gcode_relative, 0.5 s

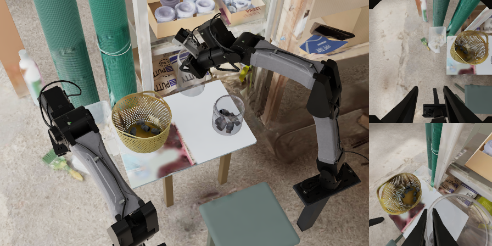R 443 -22 598, 58 47 -66, 62 -78 -1, 11. L 276 367 652, 51 -1 -86, -3 -100 -1, 51. Camera -409 373 1566, 54 -25 -80, -42 -91 0

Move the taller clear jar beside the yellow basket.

T1 G91 G1 X-92.8 Y42.1 Z8.6 A3.6 B0.1 C0.1 S0.3
T2 G91 G1 X84.6 Y-56.3 Z-38.0 A-2.9 B-0.6 C-14.2 S50.1
